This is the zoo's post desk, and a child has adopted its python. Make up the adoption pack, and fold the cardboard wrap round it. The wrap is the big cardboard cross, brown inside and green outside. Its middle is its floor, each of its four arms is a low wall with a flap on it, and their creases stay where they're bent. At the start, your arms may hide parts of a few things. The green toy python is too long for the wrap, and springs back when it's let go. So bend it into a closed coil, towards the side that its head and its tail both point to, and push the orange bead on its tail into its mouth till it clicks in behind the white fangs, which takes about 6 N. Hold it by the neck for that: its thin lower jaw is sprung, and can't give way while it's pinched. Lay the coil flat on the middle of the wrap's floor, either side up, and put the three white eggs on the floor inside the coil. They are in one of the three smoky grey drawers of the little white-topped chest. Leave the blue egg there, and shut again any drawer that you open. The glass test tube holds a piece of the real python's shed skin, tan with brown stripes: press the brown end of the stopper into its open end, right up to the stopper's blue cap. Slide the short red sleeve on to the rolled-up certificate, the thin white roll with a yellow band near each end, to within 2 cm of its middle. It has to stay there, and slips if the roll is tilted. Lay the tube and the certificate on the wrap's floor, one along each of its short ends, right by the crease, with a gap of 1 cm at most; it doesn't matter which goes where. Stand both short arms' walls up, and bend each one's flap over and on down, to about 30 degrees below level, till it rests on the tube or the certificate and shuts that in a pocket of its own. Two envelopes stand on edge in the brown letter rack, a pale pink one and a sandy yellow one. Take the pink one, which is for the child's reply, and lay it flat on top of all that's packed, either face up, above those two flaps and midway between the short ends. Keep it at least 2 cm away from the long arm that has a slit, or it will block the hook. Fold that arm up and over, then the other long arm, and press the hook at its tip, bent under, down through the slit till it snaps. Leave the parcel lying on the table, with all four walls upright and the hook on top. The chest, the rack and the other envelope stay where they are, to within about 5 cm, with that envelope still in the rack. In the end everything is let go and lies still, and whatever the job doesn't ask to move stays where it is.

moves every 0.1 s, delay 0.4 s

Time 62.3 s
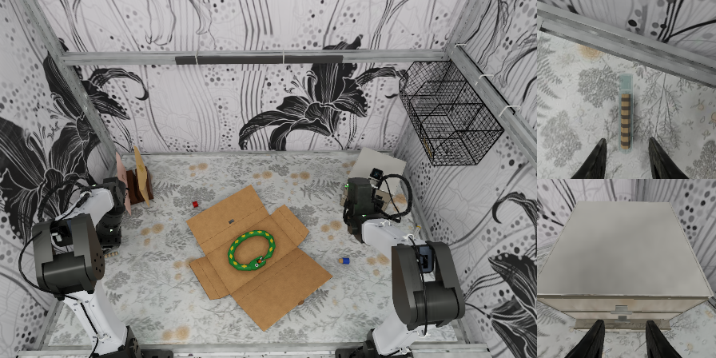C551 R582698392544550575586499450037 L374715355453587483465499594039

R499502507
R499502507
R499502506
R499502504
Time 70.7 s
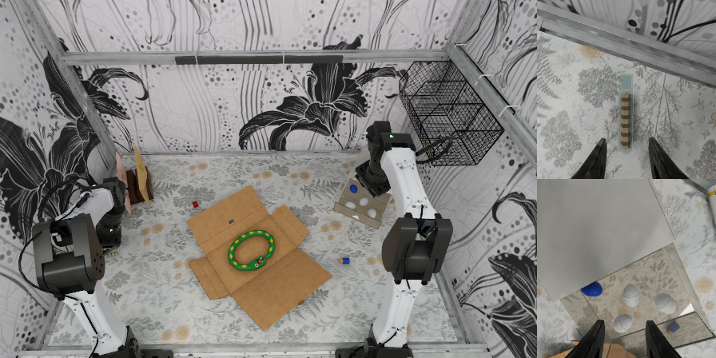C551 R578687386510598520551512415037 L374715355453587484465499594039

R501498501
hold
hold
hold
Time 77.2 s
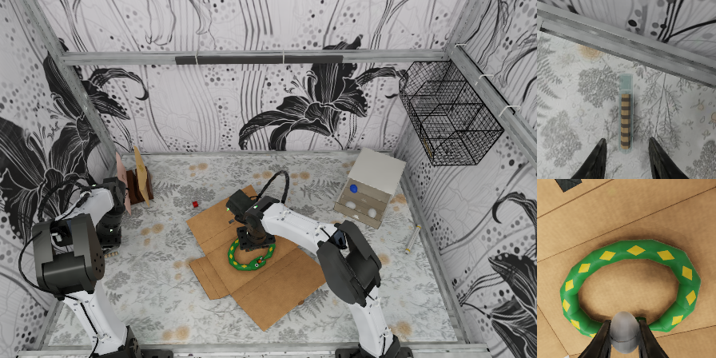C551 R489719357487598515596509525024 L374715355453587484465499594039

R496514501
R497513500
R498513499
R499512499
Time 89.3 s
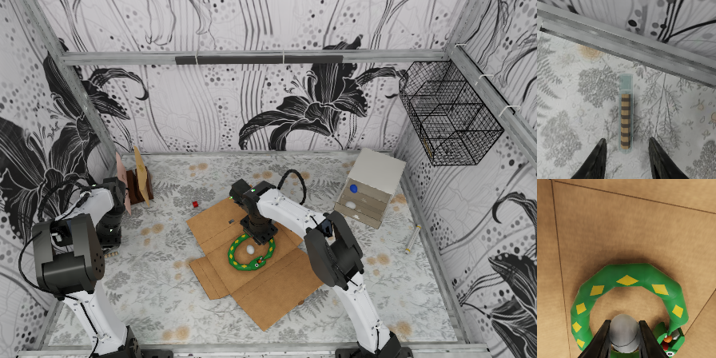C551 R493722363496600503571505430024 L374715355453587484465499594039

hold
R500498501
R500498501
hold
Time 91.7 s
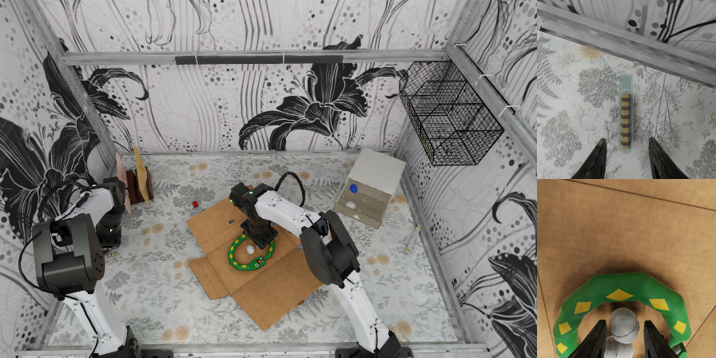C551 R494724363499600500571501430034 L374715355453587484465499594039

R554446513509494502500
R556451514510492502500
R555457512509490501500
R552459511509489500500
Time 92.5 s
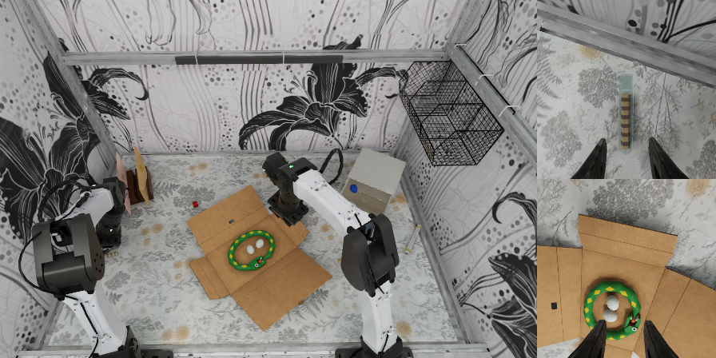C551 R518696370493599513573514433034 L374715355453587484465499594039

R552460514510487502500
R552467516509486502500
R553475515508486502500
R547500513504486502500
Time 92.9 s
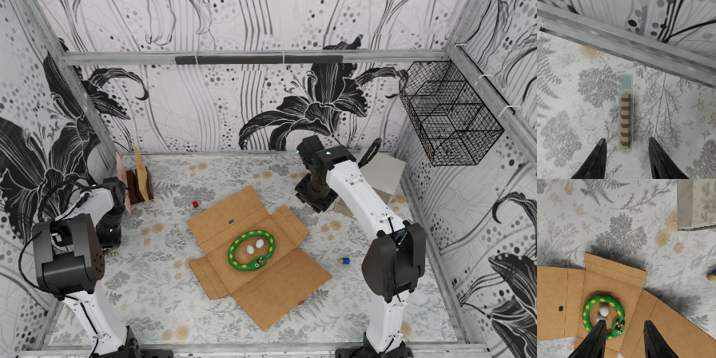C551 R537684375493598520576519438034 L374715355453587484465499594039

R540521513501486502500
R526531512499487502500
R516534513499488502500
R504525513500491502500
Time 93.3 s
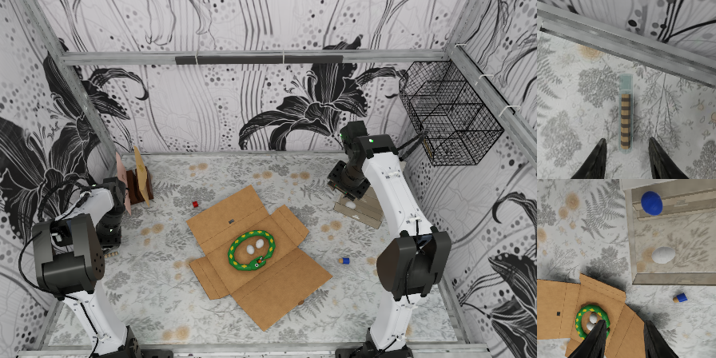C551 R558677379492596525580522443034 L374715355453587484465499594039

R499516511502493502500
R496508510502495502500
R496506508502497502500
R496505507502497502500
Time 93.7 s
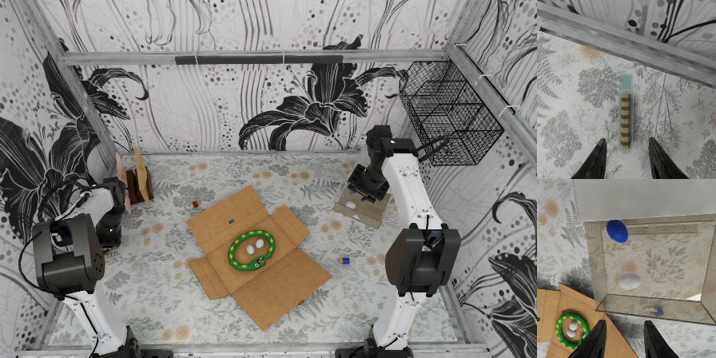C551 R568685380490597520584519449034 L374715355453587484465499594039

R496505507502498503500
R497506506501498502500
R497506504
R498505502
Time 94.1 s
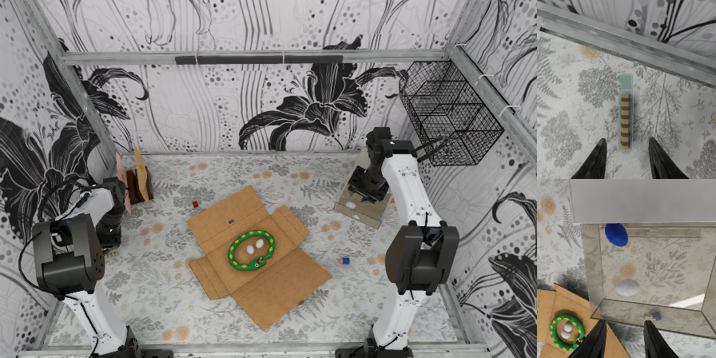C551 R568686381490597521585520451034 L374715355453587484465499594039

R499502500
hold
hold
hold
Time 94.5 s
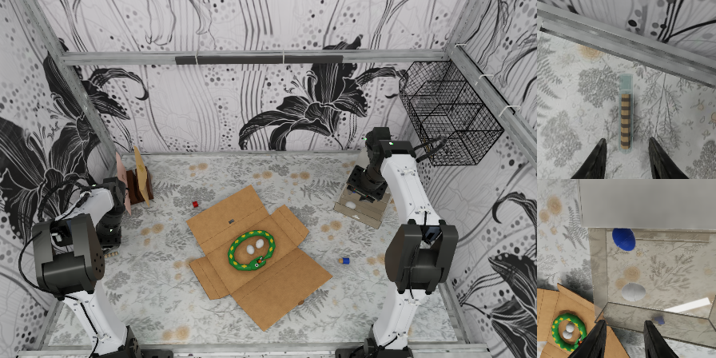C551 R567687383488597522585522453034 L374715355453587484465499594039

R500505500500496500508
R500510501500492500508
R499519502500489500500
R498523503500488500500
R498519503501490500500
R499516504502494500500
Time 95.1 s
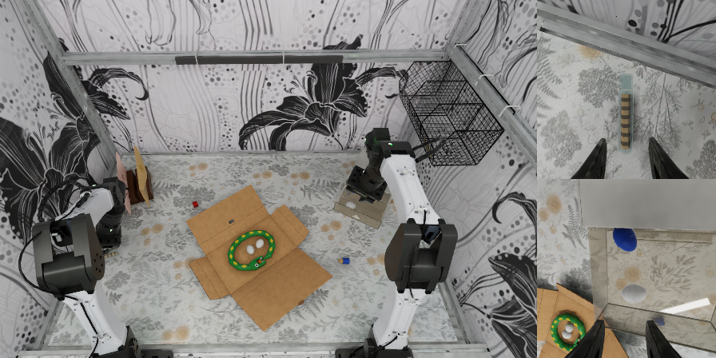C551 R567689382487597521587522455041 L374715355453587484465499594039

R500512505502497500500
R501510504
R501508504
R500506503
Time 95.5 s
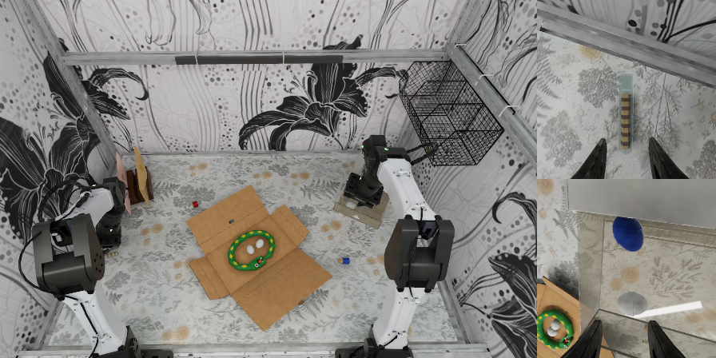C551 R566696382485597518591521464041 L374715355453587484465499594039

R500506502
R500506502
R500508502
R500508502
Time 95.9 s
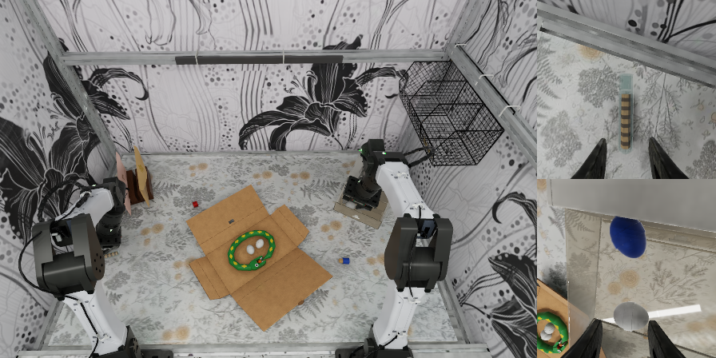C551 R566699383484597519591521465041 L374715355453587484465499594039

R500505502
R500503502
hold
hold
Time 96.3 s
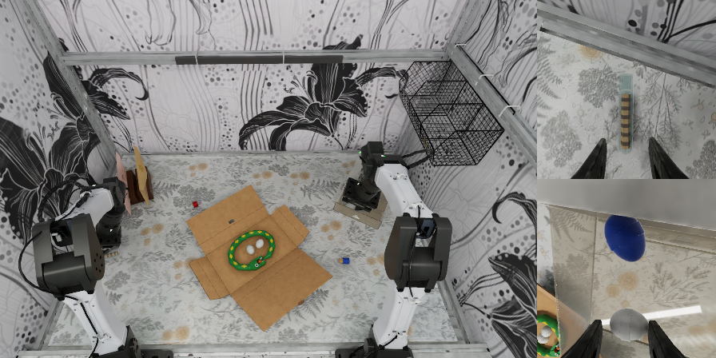C551 R566701383485597519591522465041 L374715355453587484465499594039

R500501501501500500478
R500501501501500500478
R500501501500500500488
R500501499500500500489
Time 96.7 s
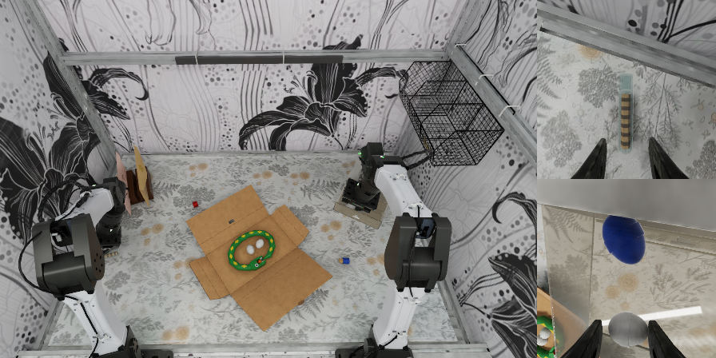C551 R566702383485597519591522465041 L374715355453587484465499594039

R500501499500500500489
R500501499500500500489
R500487498
R500474497
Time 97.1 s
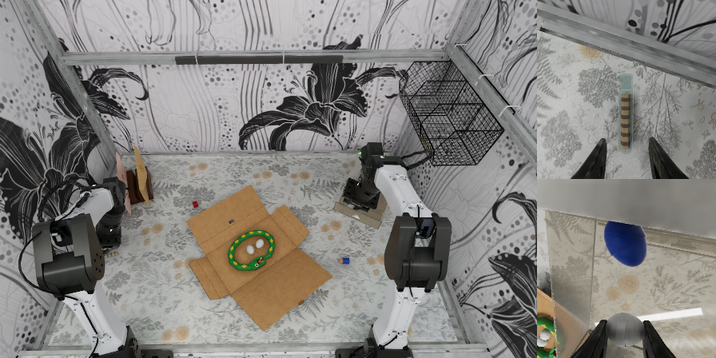C551 R566702384484597521591522465031 L374715355453587484465499594039

R500458498
R500446500
R486446493500502500490
R471454482497505500490
R453471472494509501490
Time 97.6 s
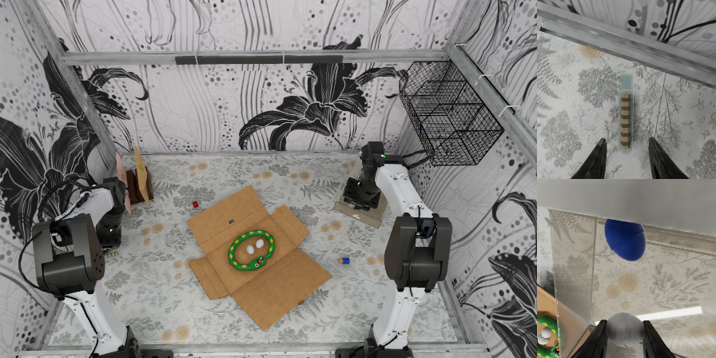C551 R566697383484597520591522465031 L374715355453587484465499594039

R441478469495511500490
R440488469498515500490
R444494470501518499490
R448503474502520499490
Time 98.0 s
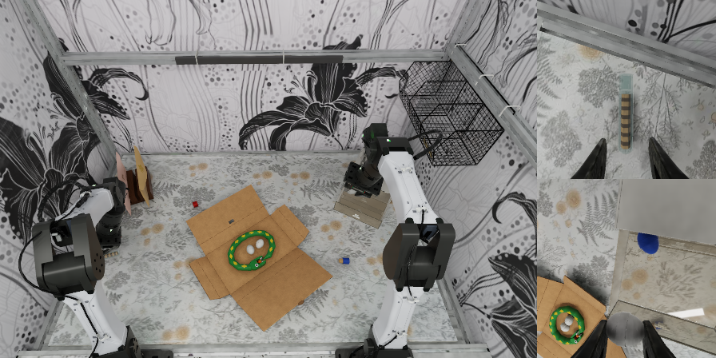C551 R559684383484596521590523464031 L374715355453587484465499594039

R448507482504520499490
R448512486506520500490
R448513488507520501490
R448514488507520501490
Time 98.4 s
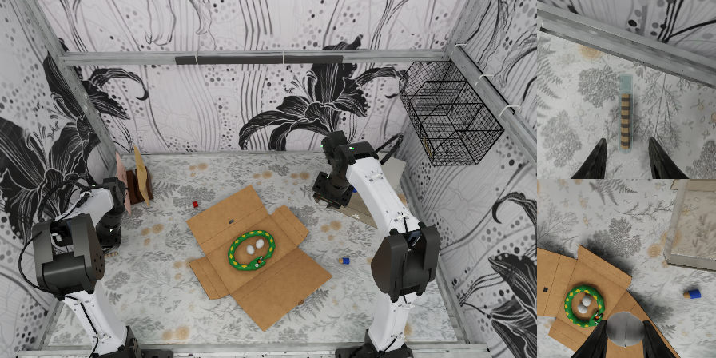C551 R536686372486598515588520456031 L374715355453587484465499594039

R447513491508520501490
R446517491507520501490
R447525491505520500490
R448529489504520500490
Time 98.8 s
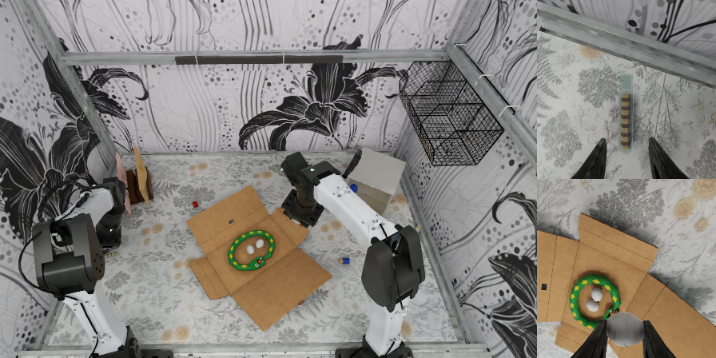C551 R517695363489598516582518446031 L374715355453587484465499594039

R448528489504520500490
R449526491505519500490
R449523494506518501490
R466524501507514502490
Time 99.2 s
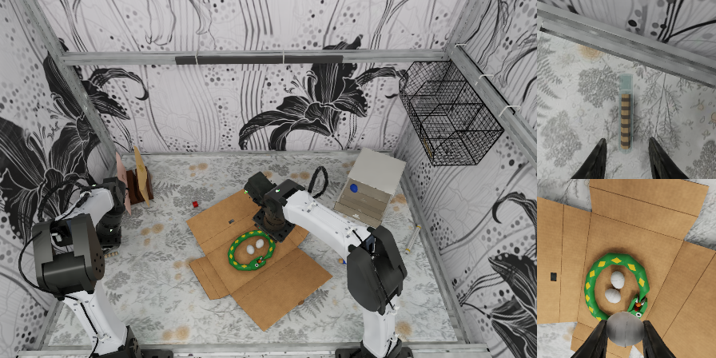C551 R498704357491598519575519436031 L374715355453587484465499594039

R482527505506511501490
R495522509506508501490
R500520510505507500490
R500517509505505499490
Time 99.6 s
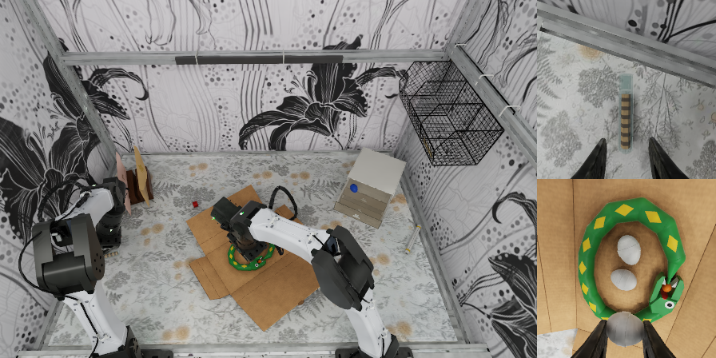C551 R481716351494598520567519428031 L374715355453587484465499594039

R500514508504504499490
R501508508504503499490
R502504506503503498490
R503502505503502498490
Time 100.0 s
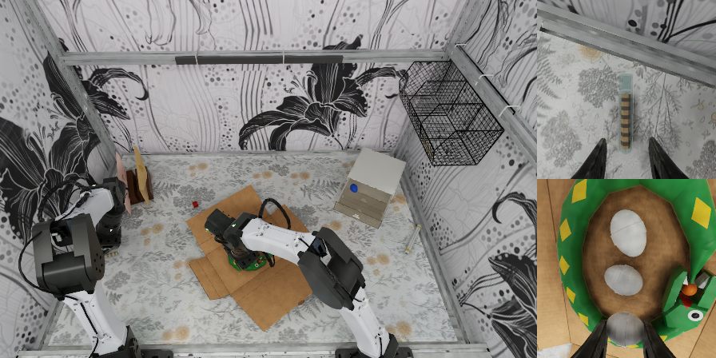C551 R480724351493597522563521425031 L374715355453587484465499594039

R504501504502502497490
R504501504502502497490
R505500503502502497490
R504500503502502497490
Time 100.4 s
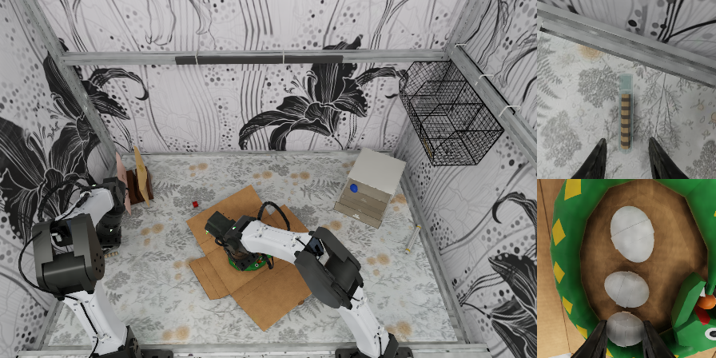C551 R479726352492597524562523425031 L374715355453587484465499594039

R503499502
R503499502
R502499501
hold
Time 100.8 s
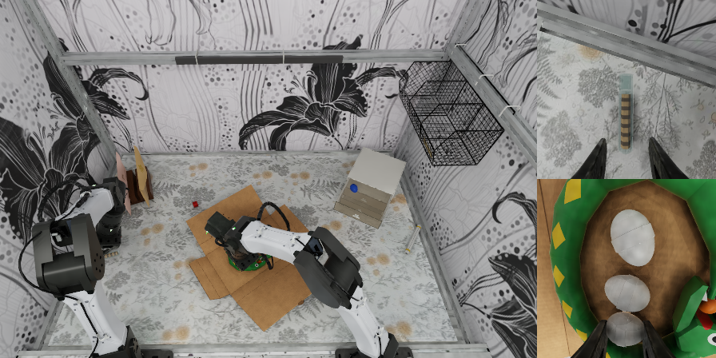C551 R480726352493597525562523425031 L374715355453587484465499594039

hold
hold
hold
hold
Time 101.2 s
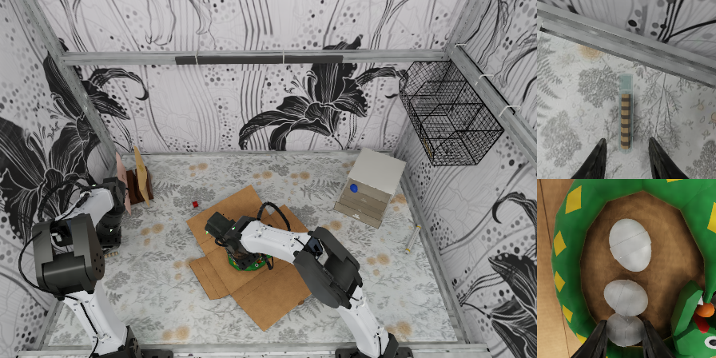C551 R480726353496597526561523424031 L374715355453587484465499594039

R498499501
R498499500500500501514
R498499501500500501510
R498499500500500501506
